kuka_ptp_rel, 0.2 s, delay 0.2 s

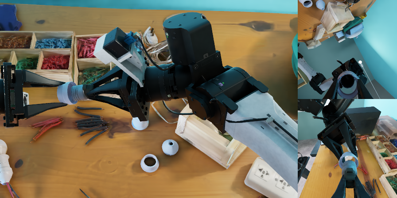R joints 33 113 103 -20 -49 -19, 374 92 286, 5 94 -33, 99 -8 -9, 14. L joints 1 92 76 -31 68 -105, 376 156 271, 26 -93 -28, 87 10 48, 32. Camera 30 18 792, 55 -3 -84, 1 -100 4

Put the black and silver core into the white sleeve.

R: GRIP(0.0)
L: PTP_REL {A1 0.06, A2 0.01, A3 -0.19, A4 0.23, A5 -0.08, A6 -0.34}
L: GRIP(21.5)
